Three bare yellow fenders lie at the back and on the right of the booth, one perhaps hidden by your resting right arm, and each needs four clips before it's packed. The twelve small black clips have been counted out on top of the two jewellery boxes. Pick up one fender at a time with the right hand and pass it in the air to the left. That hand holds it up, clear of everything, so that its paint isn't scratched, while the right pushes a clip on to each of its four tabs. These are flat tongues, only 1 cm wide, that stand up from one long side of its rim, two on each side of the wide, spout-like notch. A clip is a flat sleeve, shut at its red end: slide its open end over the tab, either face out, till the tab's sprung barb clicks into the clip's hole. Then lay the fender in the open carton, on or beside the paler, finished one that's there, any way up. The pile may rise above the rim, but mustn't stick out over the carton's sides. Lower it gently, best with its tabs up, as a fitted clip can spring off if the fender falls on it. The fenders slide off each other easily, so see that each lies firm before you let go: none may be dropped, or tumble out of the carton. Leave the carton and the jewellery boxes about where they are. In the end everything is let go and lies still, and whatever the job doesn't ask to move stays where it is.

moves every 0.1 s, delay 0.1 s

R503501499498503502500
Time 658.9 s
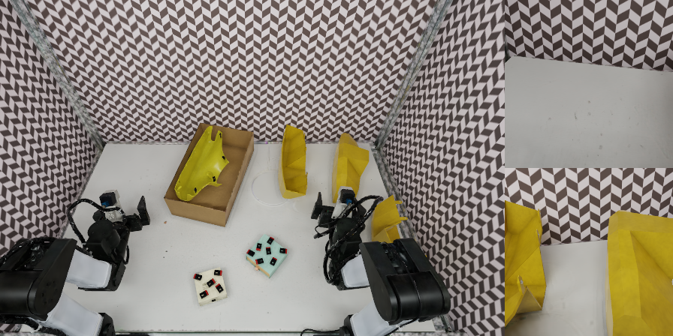C550 R560682377512509599599504488095 L401685375487513598599495514095

R506502497496505505500
R513503495493510509500
R518503493491515512500
R522506493488518514500
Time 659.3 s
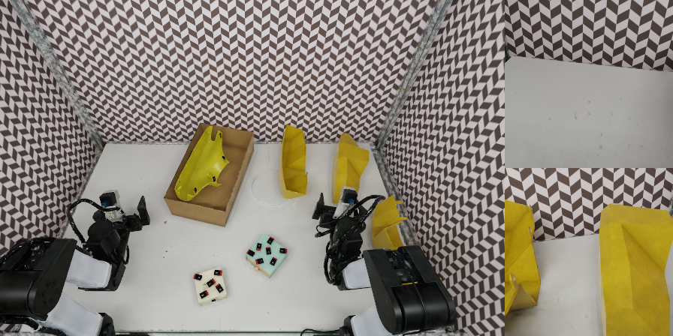C550 R563681376518514597598508481095 L401685375487513598599495514095

R524511492486520515500
R525516490484520515500
R526519488483521515500
R525518486483521516500
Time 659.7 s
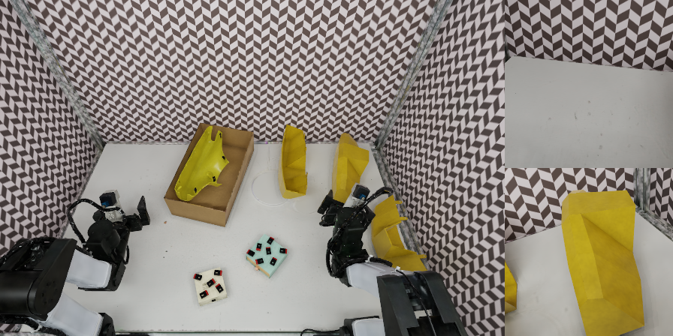C550 R568682374531527591591519463095 L401685375487513598599495514095

R524515484483521516500
R523512482483522516500
R521511481483522515500
R519510479483522515500
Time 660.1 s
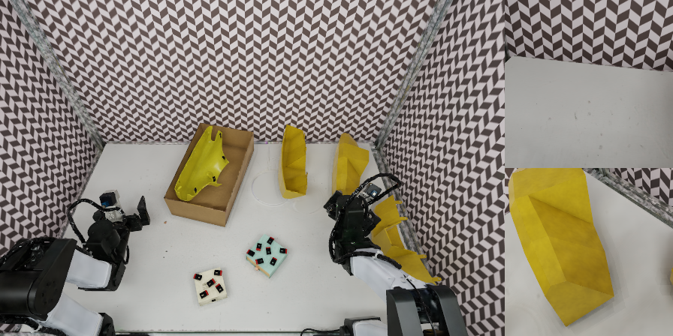C550 R574683372541545580579526445095 L401685375487513598599495514095

R518510477483521515500
R517509475482521515500
R515508474482521515500
R512508474481521515500
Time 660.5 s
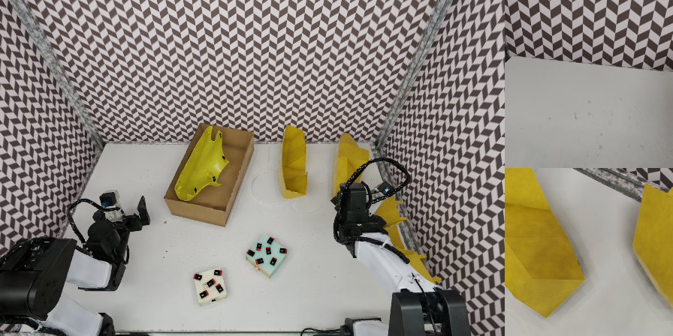C550 R578683368546560565563529428095 L401685375487513598599495514095

R511509472480521515500
R511509470480520515500
R510509468480520516500
R511509466480519516500
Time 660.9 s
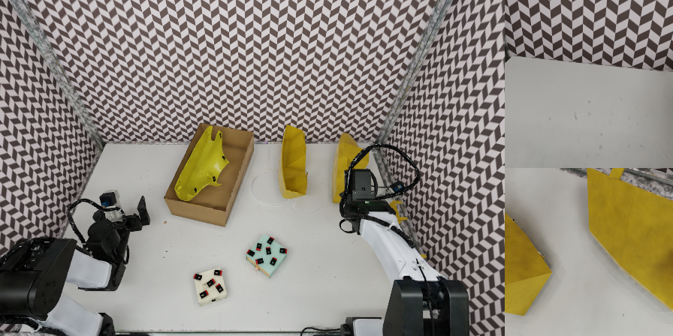C550 R582682363548575546543525413095 L401685375487513598599495514095

R511509466480519516500
R513509465480517515500
R513508466481514514500
R511507468483511512500
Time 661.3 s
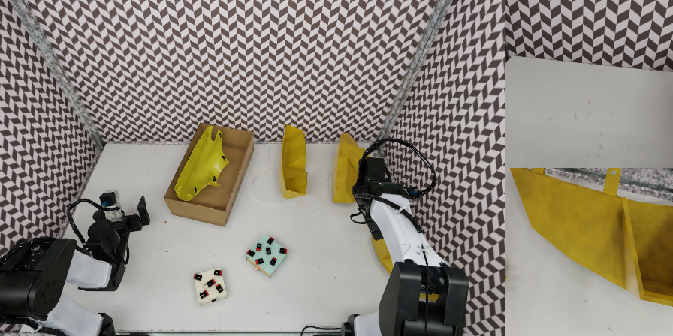C550 R588683357543587525524516404095 L401685375487513598599495514095

R505506475487507509500
R503505479489506507500
R502504482491505506500
R505502484492505506500
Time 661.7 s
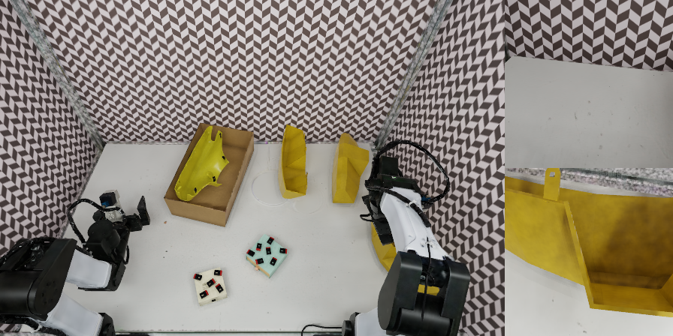C550 R590684352538591515516510402095 L401685375487513598599495514095

R505502485492505505500
R504501486492504505500
R503502487492504505500
R503501486492504505500
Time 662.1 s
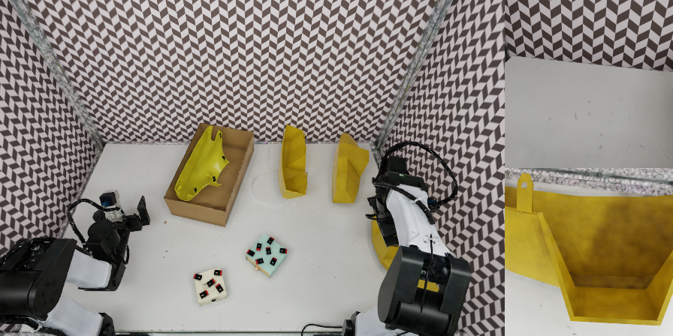C550 R593685350535593510511507401095 L401685375487513598599495514095

R502501488493502504500
R499501490494501503500
R498501491495500502500
R498500492495500502500
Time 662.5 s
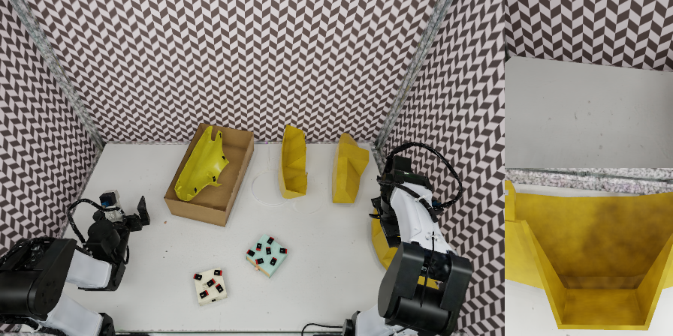C550 R594685349533594508509505401095 L401685375487513598599495514095

R498500493495500501500
R498500493495500501500
R499500494496500501500
R499500495
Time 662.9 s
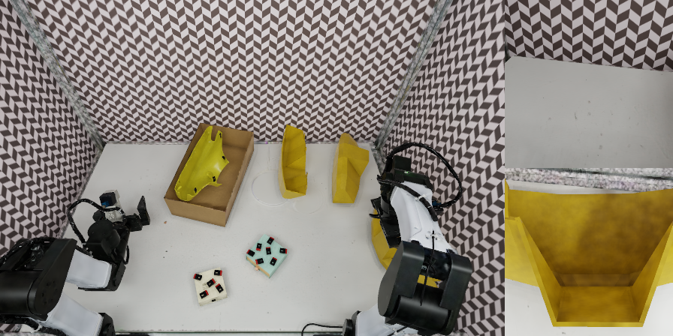C550 R593685347532594505509502400095 L401685375487513598599495514095

R500500497
hold
hold
hold
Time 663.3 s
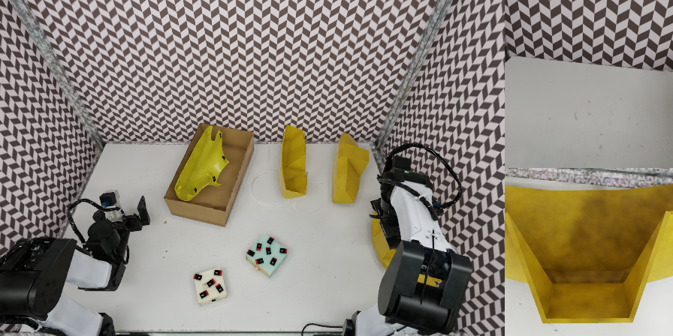C550 R593685347532595504509501400095 L401685375487513598599495514095

hold
R503513502
R506523503500499500500
R506526502
R506528501
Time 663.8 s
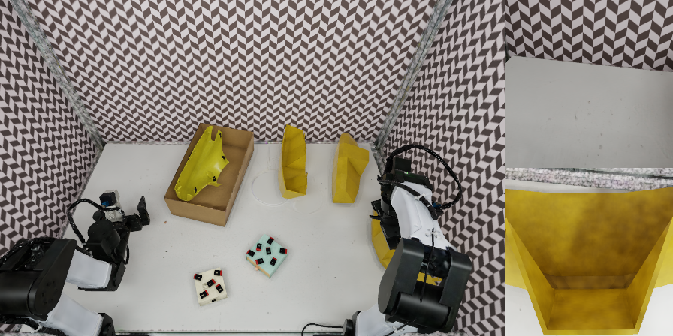C550 R594689347532595503509500400095 L401685375487513598599495514095

R505524503
R505521504
R504519504
R503515503
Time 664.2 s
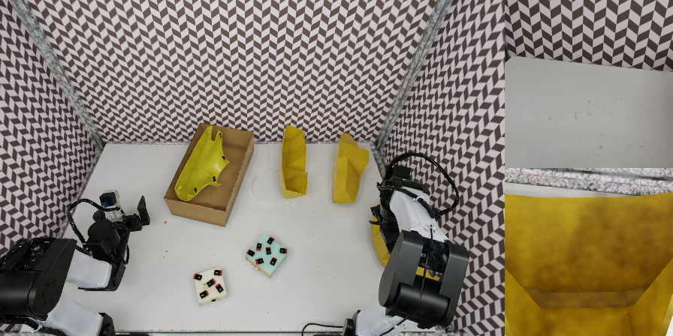C550 R596695347532595503509500400095 L401685375487513598599495514095

R502514502
R502514501
R501515500
R501515499
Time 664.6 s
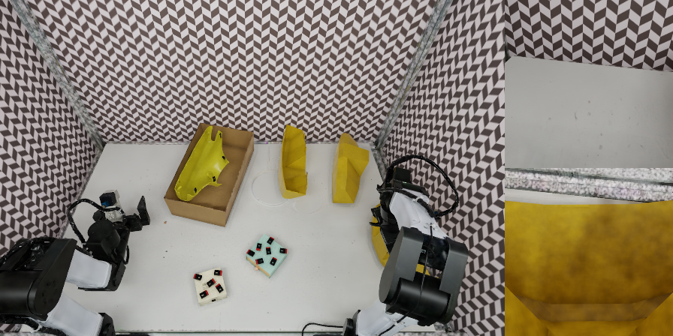C550 R598697348533594503509501400095 L401685375487513598599495514095

R501514499
R500511499
R499509499
R498507499
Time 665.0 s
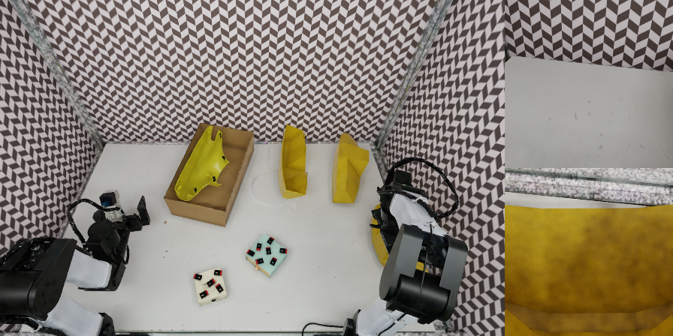C550 R598699348533594504509501400095 L401685375487513598599495514095

R497507498
R498505498
R499503499
hold
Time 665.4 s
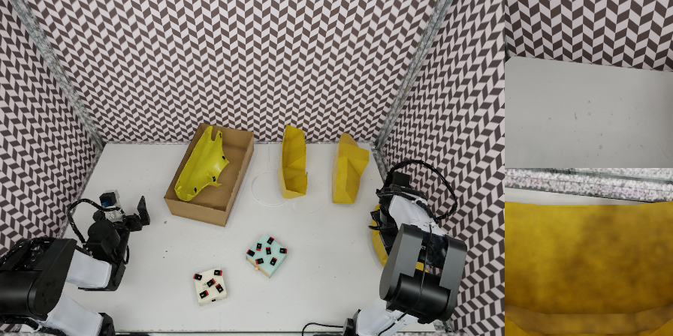C550 R598701347532595504510501400095 L401685375487513598599495514095

hold
hold
hold
hold
R500500500500500500460 L500500500500500500460
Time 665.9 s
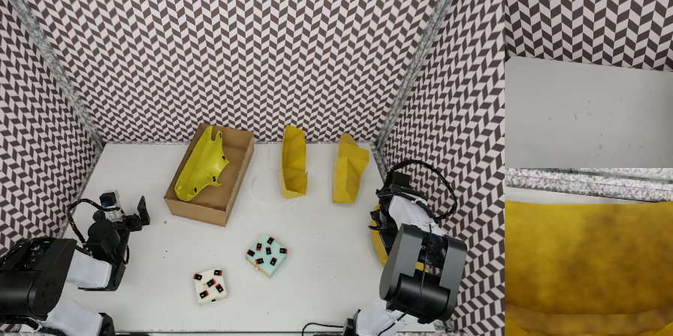C550 R598701348532595504510501400095 L401685375487513598599495514095

R500500500500500499460 L500500500500500500460
R500500500500499499460 L500500500500500500468
R500500500500500500460 L500500500500500500488
R499500500500500500460 L500500500500500500494
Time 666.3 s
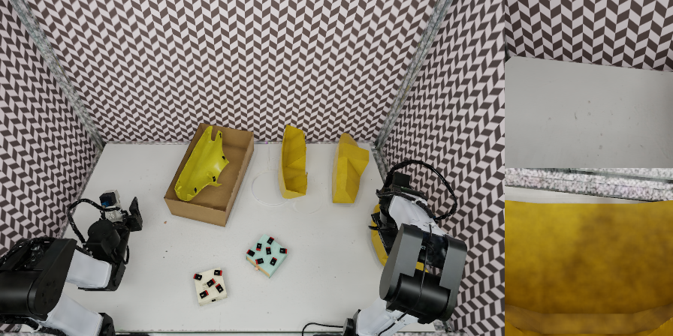C550 R598701347532595504510501400080 L401685375487513598599495514044

hold
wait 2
R499488498 L508496499499503500500
R497475496 L515492498499507500500
R488465497503495497490 L524485496498511500500
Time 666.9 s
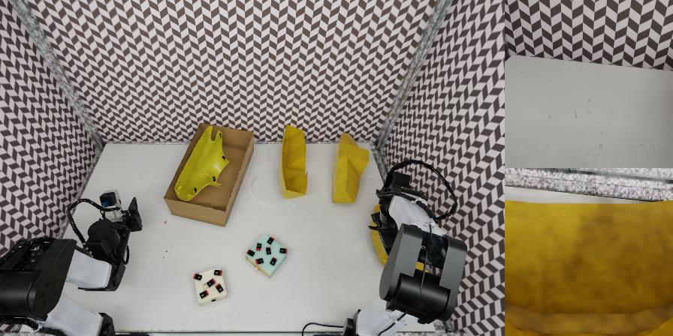C550 R598701347531595503510500400080 L402684375488514598599495513044

R478455498506491494490 L532481495497515499500
R479457502508490493490 L530487496495514499500
R477464502509489491490 L533489496493516500500
R478473499508488489490 L537490496492518500500
